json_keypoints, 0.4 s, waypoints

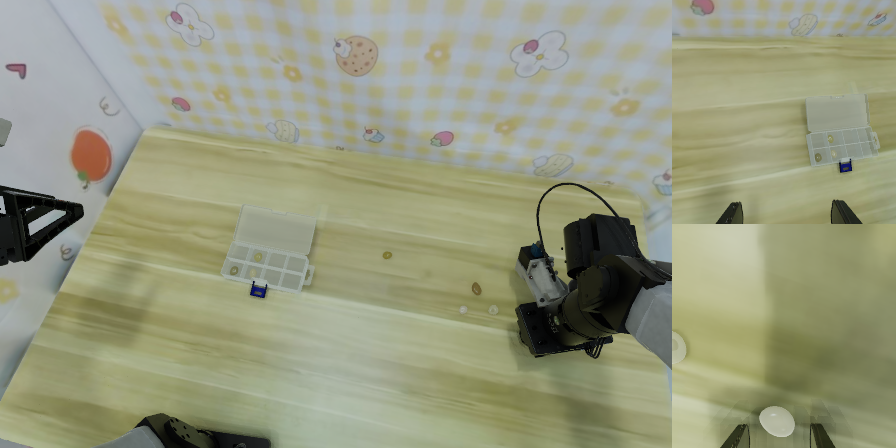R 217 -247 16, -2 -1 -100, 25 -97 0, 33. L 260 371 253, 62 -33 -72, -25 -94 22, 49. Camera 101 11 615, 41 10 -91, 11 -99 -6
{"right": {"points": [218.9, -246.0, 136.2, 209.9, -221.3, 16.1, 223.4, -272.8, 16.3]}, "left": {"points": [186.0, 411.0, 338.4, 251.2, 338.8, 260.2, 268.4, 403.9, 244.9]}}

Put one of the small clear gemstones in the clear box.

{"right": {"points": [221.5, -247.2, 131.1, 212.4, -221.3, 11.3, 226.0, -273.2, 11.0]}, "left": {"points": [186.1, 411.0, 338.5, 251.5, 339.1, 260.1, 268.6, 403.6, 245.1]}}
